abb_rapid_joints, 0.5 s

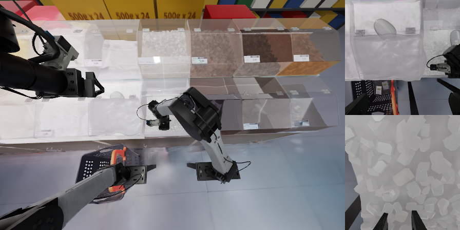R joints 43 135 80 -38 -3 -46, 274 38 -90, -7 0 -100, 100 -2 -7, 28. L joints 12 77 98 -83 6 11, 277 270 315, 48 -1 -88, -1 -100 0, 92. Camera 52 -1 570, 43 -3 -90, -4 -100 1
T_ROB_R: MoveAbsJ [43.4,134.5,79.9,-38.5,-2.6,-45.6], vmax, fine, tool0;
T_ROB_R: g_MoveTo 27.7;
T_ROB_L: MoveAbsJ [12.4,76.8,97.8,-83.1,6.4,11.2], vmax, fine, tool0;
T_ROB_L: g_MoveTo 92.2;

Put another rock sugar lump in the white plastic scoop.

T_ROB_R: MoveAbsJ [43.4,134.9,79.9,-38.0,-2.6,-45.6], vmax, fine, tool0;
T_ROB_R: g_MoveTo 11.1;
